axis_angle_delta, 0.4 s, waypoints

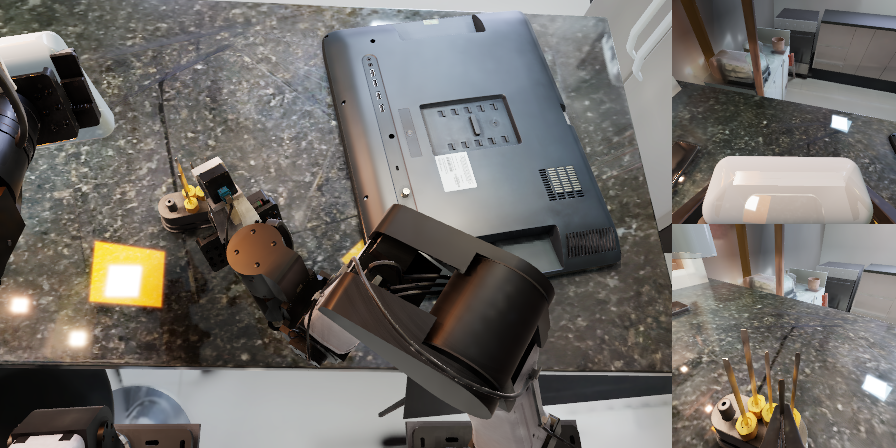R 317 118 88, 83 53 -21, 54 -84 2, 2. L 349 271 279, 90 19 -40, 21 -98 2, 89. Camera 3 -6 716, 39 -5 -92, -1 -100 5

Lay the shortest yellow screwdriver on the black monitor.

right position: -0.2 -0.2 5.4; rotation: 0.86 -0.33 -0.38 1.4; gripper: 0.0
left position: 0.0 0.0 0.0; rotation: 0.88 -0.25 -0.39 0.1; gripper: 4.9
